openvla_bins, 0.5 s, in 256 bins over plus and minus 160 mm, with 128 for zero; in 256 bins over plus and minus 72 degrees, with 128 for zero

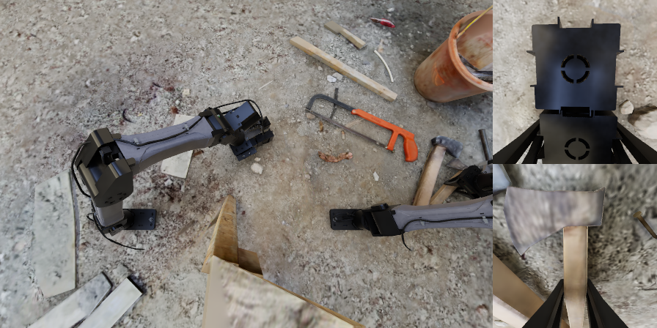R 732 78 695, -1 20 98, 64 75 -15, 30. L -7 -78 710, 28 7 96, 44 88 -19, 86. Camera 714, 0 -20 -98

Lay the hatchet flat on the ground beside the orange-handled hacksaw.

115 99 57 128 127 121 10 111 126 69 128 128 128 236
